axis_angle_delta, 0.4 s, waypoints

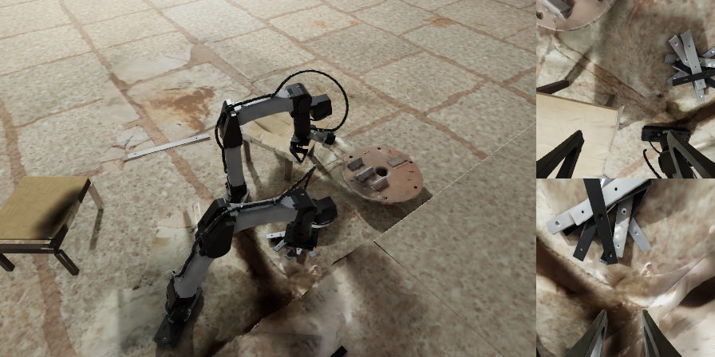R 313 50 128, 1 10 -100, 99 10 2, 41. L 231 385 243, 11 7 -99, 1 -100 -7, 93. Camera 408 -583 1112, -21 66 -72, 95 31 0

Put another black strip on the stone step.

right position: -2.9 6.8 1.0; rotation: 0.14 -0.11 0.98 7.0; gripper: 4.1
left position: 0.0 0.0 0.0; rotation: 0.65 -0.09 -0.75 0.1
